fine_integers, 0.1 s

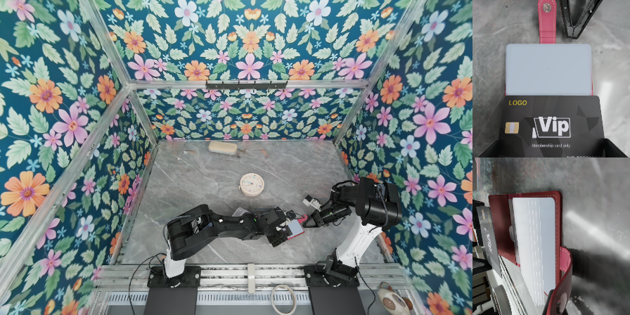R 197 -256 20, -17 78 -61, 22 -57 -79, 0. L 173 -124 47, 23 -57 -78, -93 -37 0, 84. Camera -110 62 911, 62 0 -78, 0 -100 0
19685,-25646,1957,-21990,-3412,700,0,17333,-12442,4741,22088,-14907,7699,8433

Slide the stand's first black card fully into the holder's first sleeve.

20015,-25168,1318,-21853,-3439,559,0,17345,-12083,2892,22411,-14937,7539,6376
